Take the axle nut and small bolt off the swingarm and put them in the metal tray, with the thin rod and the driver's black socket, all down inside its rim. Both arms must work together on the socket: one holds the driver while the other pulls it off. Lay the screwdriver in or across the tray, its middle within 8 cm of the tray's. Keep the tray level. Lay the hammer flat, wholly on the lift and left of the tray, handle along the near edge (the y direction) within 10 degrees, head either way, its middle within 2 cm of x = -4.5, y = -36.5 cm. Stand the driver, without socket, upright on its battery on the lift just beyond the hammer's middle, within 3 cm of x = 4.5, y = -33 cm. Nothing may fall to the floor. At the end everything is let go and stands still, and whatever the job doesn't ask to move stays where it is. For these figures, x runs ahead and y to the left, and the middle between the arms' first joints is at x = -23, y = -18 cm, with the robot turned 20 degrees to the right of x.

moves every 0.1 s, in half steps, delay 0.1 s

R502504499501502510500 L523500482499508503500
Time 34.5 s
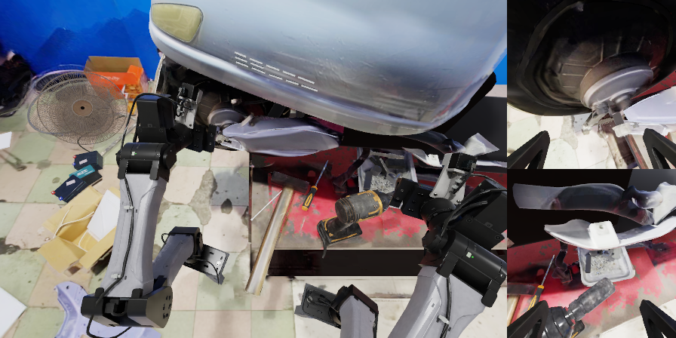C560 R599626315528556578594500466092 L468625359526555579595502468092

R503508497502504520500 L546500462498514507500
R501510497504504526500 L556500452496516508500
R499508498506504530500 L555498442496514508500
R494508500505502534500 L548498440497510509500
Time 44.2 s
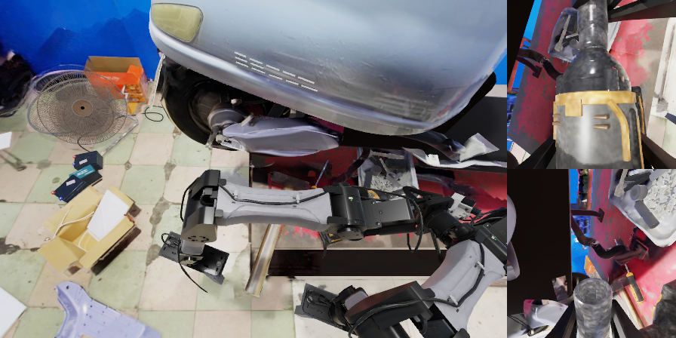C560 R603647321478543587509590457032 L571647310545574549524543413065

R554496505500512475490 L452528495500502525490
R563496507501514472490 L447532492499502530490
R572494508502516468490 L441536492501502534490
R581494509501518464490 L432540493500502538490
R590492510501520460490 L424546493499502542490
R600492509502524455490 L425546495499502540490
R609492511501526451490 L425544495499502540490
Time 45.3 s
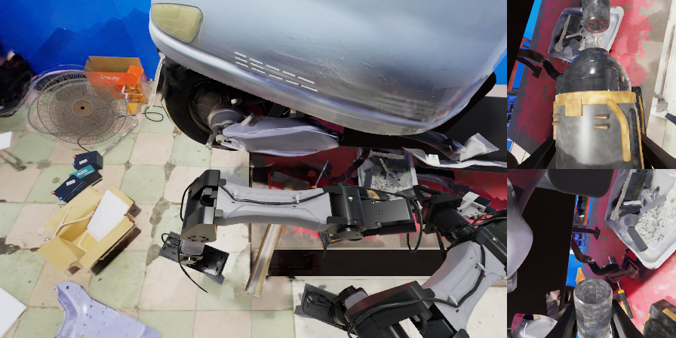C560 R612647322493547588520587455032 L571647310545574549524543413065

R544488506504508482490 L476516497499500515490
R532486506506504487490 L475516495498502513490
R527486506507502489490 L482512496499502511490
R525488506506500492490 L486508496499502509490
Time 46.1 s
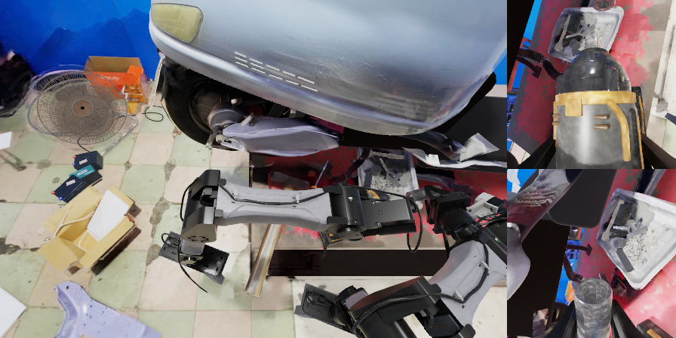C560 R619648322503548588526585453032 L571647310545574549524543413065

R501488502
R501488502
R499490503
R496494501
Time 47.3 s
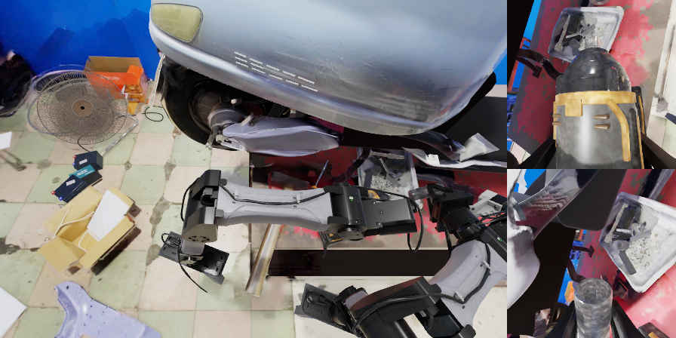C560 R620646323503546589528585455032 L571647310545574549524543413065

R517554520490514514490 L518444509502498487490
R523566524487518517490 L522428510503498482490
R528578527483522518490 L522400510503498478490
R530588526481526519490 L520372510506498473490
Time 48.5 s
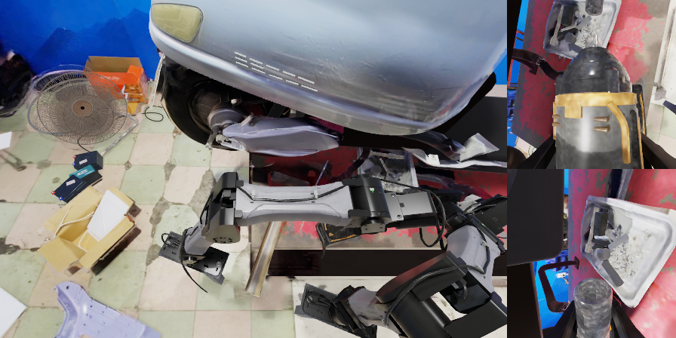C560 R627663330507557582509581442032 L574646310537581546518543411065

R499508498 L511358515512494452490
R504510501498504501490 L517354520513492449490
R513532515494510506490 L513338525513490445490
R511530513494508506490 L510348524515490449490
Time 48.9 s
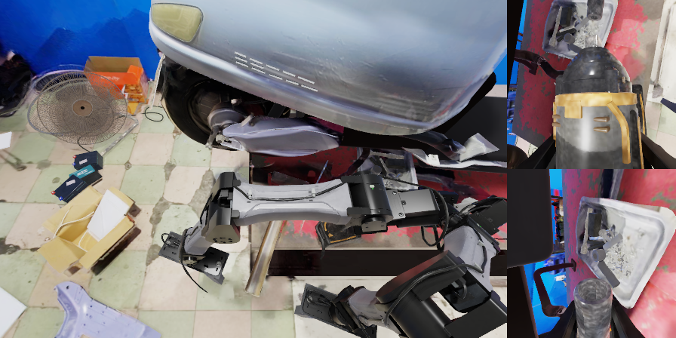C560 R627665329509559580506580441032 L573642309538581545517541411065

R519554519489512512490 L499342528515488451490
R526568523487518517490 L487338532515488451490
R525552519489514512490 L485354532515488455490
R520532515492510509490 L487368532515486457490
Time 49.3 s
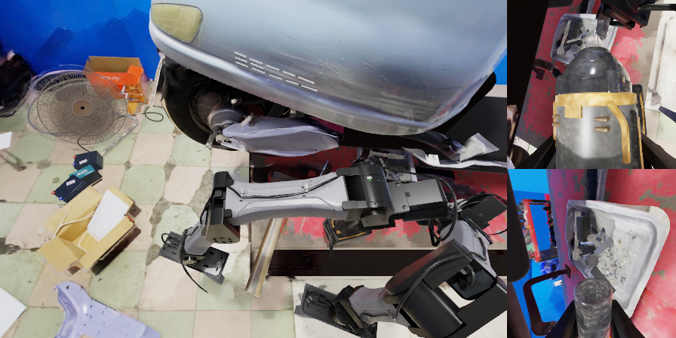C560 R628674332509564576497577436032 L573634309543578545520541411065

R525522519495510504490 L466370537514484453490
R532534532495512504490 L442366542514482447490
R527530531495510504490 L451370542514482447490
R526530529495510504490 L451372542513482445490
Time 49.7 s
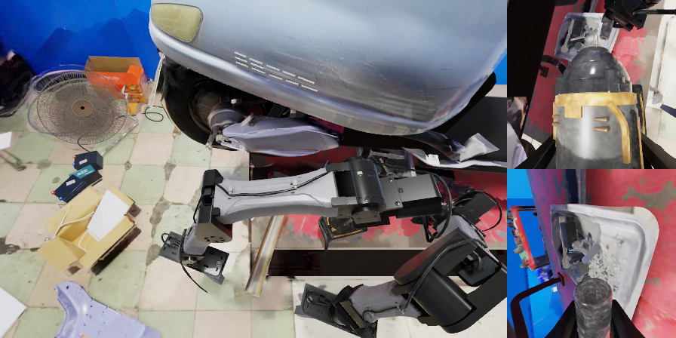C560 R630681334509569572490573432032 L567630310543578546520541411065

R526520529498508501490 L453388549513480443490
R529520537 L449414555513478445490
R526526540 L441428557512476448490
R521516531 L467428553513478449490
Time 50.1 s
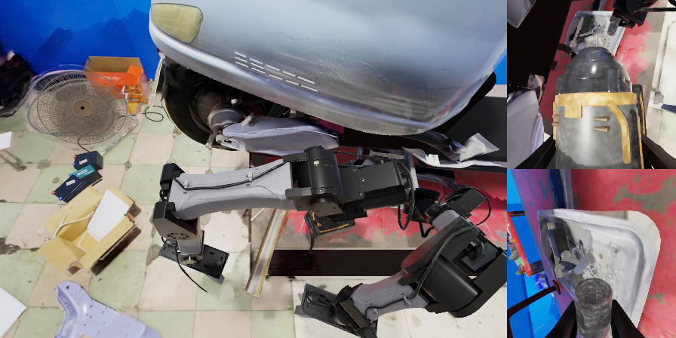C560 R631688338509571570486571431032 L553625312546576547523541412065

R521512527 L473426551512478448490
R523508526504500494490 L475424550512478446490
R522512529504500494490 L464428552512478446490
R518510523 L478428549510480448490
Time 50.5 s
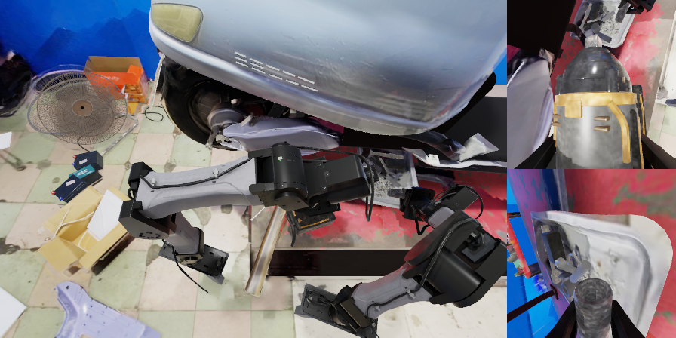C560 R632692341510571570486571431032 L541625315544575549527541413065

R518510522 L476432548511480450490
R517508520 L473440547510482453490
R518514522 L464450545508484455490
R516510518 L482452542509486457490
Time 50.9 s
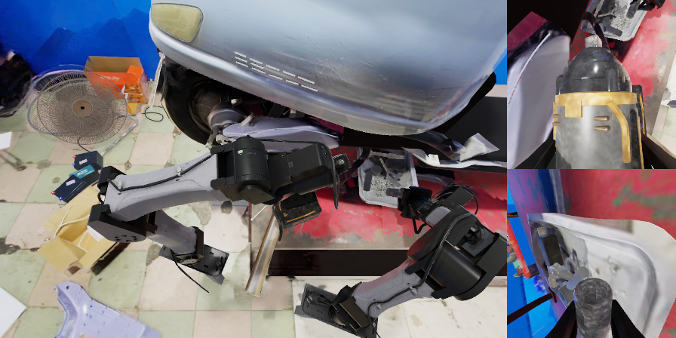C560 R632695342510570571486571431032 L529623319544574551533540414065

R516510518 L482452540510484461490
R516510518 L480456540510482461490
R517512520 L472462543508480461490
R514510518 L484464541509482463490
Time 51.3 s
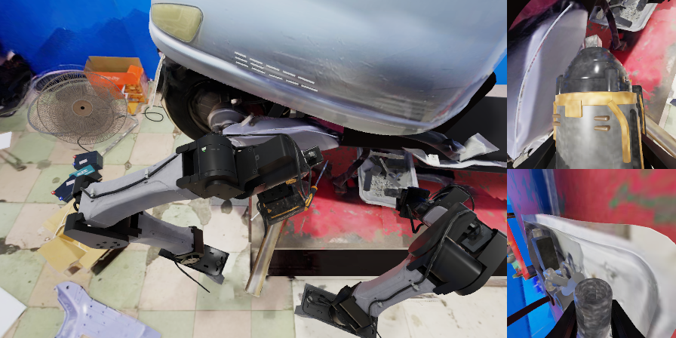C560 R633697343510570571486571431032 L517622321543573553538539416065

R516504516 L478468541510478467490
R514500512 L476472542509476470490
R512502511 L471476545509472470490
R511502509 L485474545509474470490
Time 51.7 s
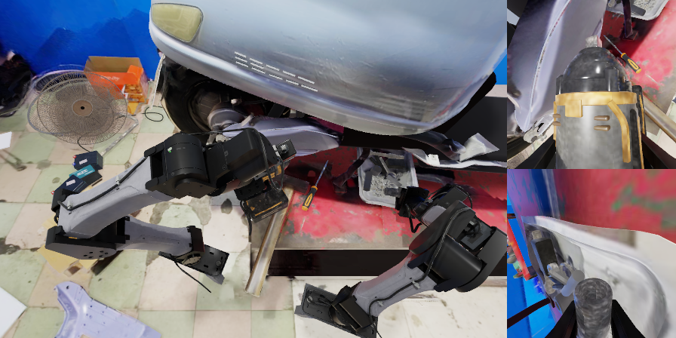C560 R633698345510569571486572432032 L505622324539573556544538419065

R511502509 L483476545511472471490
R508502506 L481480546510470473490
R503502501 L475484550511466475490
L489484550511470475490
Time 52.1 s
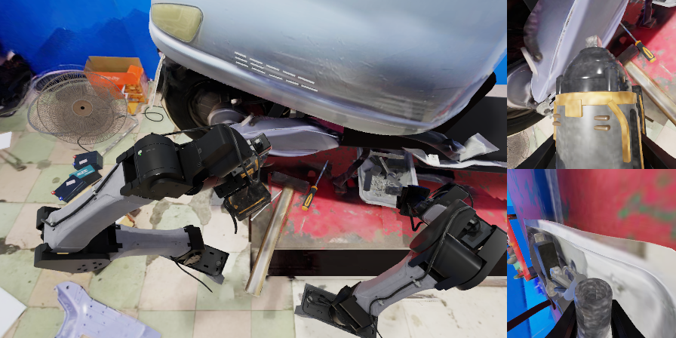C560 R634698346511569571487572432032 L492622326532574559553538424065

L485484551512470479490
L482486554513470481490
L473486559515468482490
L488484559515474482490
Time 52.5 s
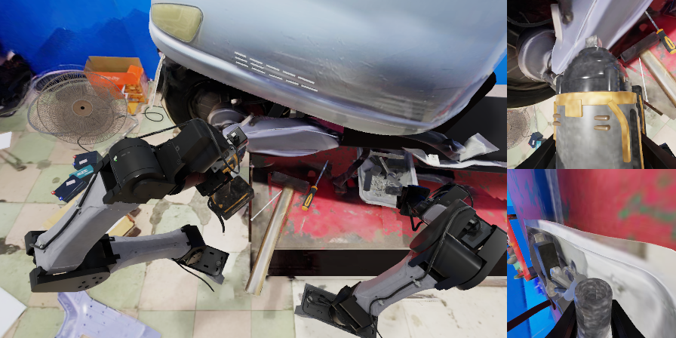C560 R635698346511569571487572432032 L480623327522575562564537433065

L486484559518478486490
L485484562518480490490
L478482568518480490490
L492478570520486489490
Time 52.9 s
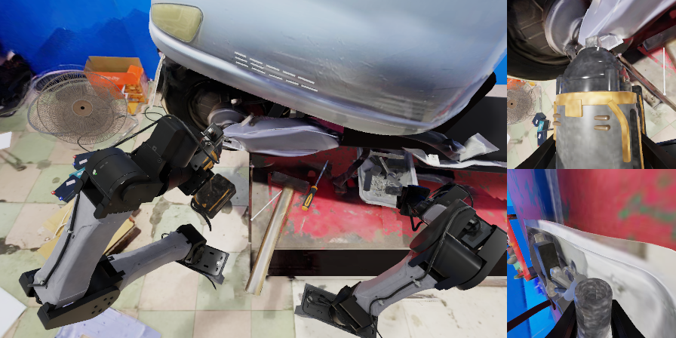C560 R635698346511569571487572432032 L467623328509576565573539444065

L489476575523488492490
L483474582524492496490
L474472587526490496490
L484470592528496495490
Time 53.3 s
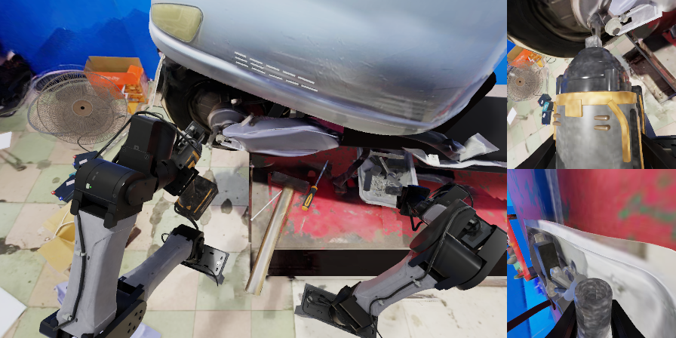C560 R635698346511569571487572432032 L456624327496577563580541456065

L477466596532500500490
L466462602534500501490
L451458607537496503490
L458456611537502505490
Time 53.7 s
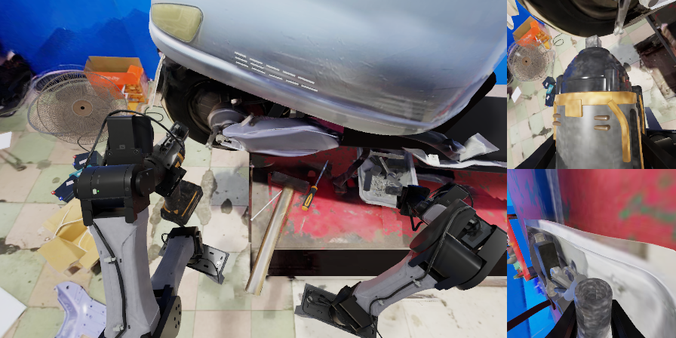C560 R635698346511569571487572432032 L447625325484579559584543466065

L446452617539504510490
L429450622540500512490
L443450626542504507490
L428446627542504513490
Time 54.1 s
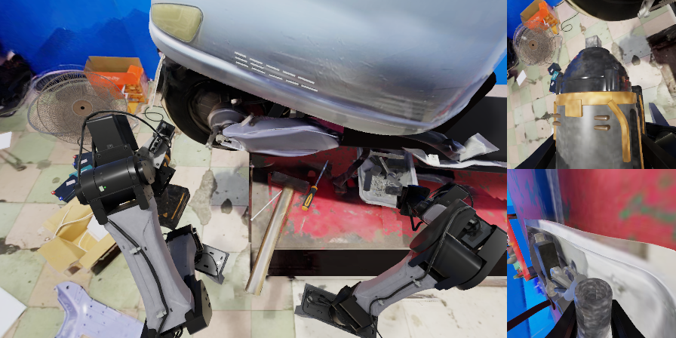C560 R635698346511569571487572432032 L439625324474579555586545475065

L443446622542510513490
L446448619544510511490
L426446613542504513490
L403446610543496515490
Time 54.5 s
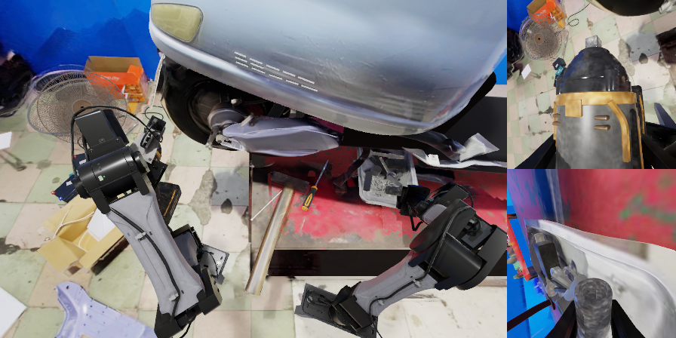C560 R635698346511569571487572432032 L434624325470579554586547479065

L412446609541500516490
L399440609542500524490
L417438607544506524490
L421438604545506521490
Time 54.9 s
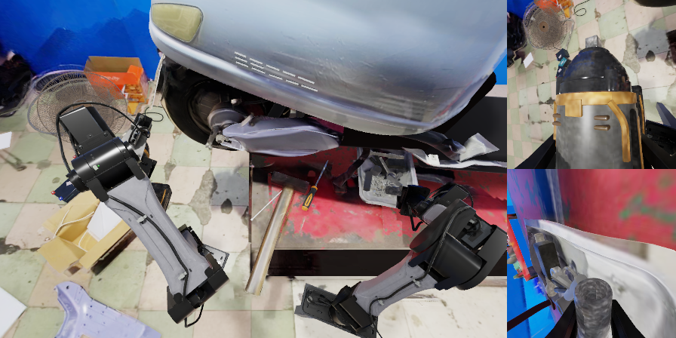C560 R635698346511569571487572432032 L427625326464579550587547487065

L403444597541500522490
L382448589539492523490
L393448590539498523490
L381446587538496527490
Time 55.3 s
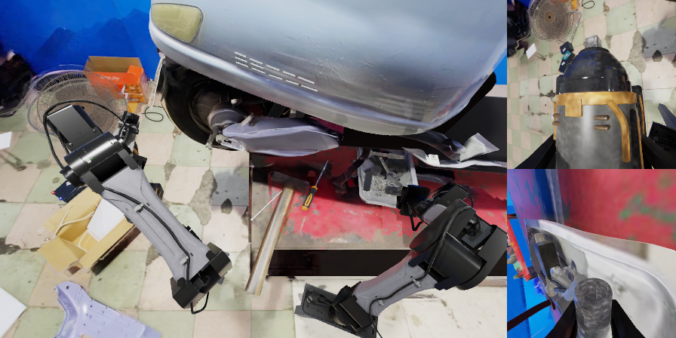C560 R635698346511569571487572432032 L420625326460580546588547495065

L403442589541502529490
L409442587541504529490
L393450579538498525490
L372458572537490522490
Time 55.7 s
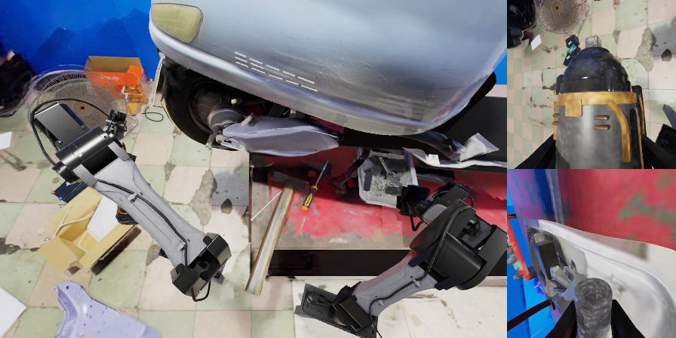C560 R635698346511569571487572432032 L414625326456579543587549501065

L380458571537492522490
L371456570537490524490
L391446572538496527490
L378452565538492525490
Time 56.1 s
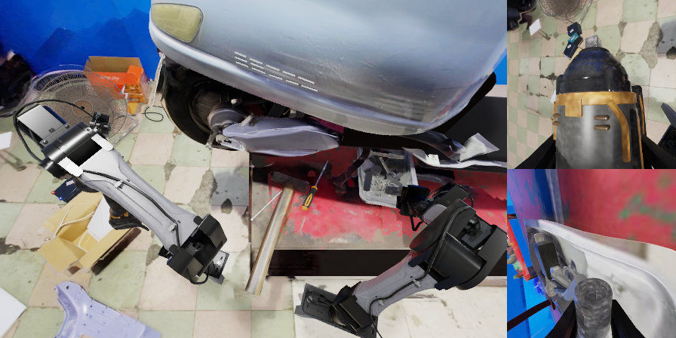C560 R635698346511569571487572432032 L405628325454581536588546509065

L365456557537486524490
L351460547537478522490
L371450551536486526490
L393438558538494532490
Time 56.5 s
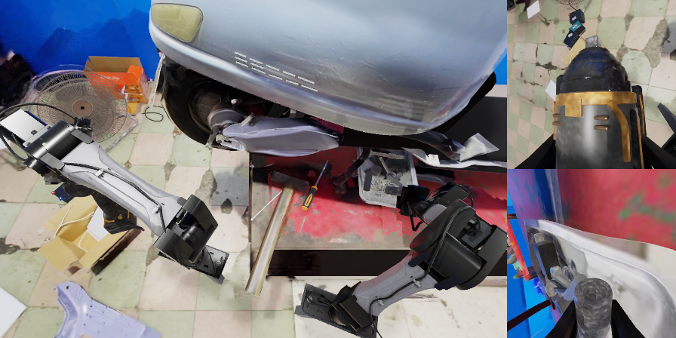C560 R634698346511569571487572432032 L395633323454584529589542519065

L388436551538492532490
L375444543538484527490
L355458533535478524490
L369460537533484525490
